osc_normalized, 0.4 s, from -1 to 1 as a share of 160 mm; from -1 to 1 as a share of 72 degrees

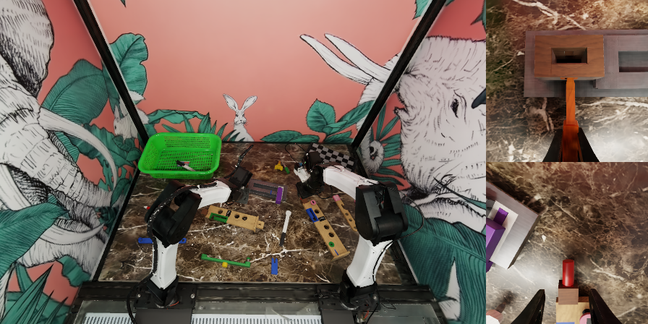R 390 -219 56, 23 6 -97, 34 -94 2, 43. L 390 67 38, 48 -11 -87, -23 -97 0, 13. Camera -122 54 879, 64 0 -77, 1 -100 1

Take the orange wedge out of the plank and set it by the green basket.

[0.000, 0.000, 0.000, 0.000, 0.000, 0.000, 0.08, -0.039, 0.008, -0.001, 0.000, 0.000, 0.000, 1.00]
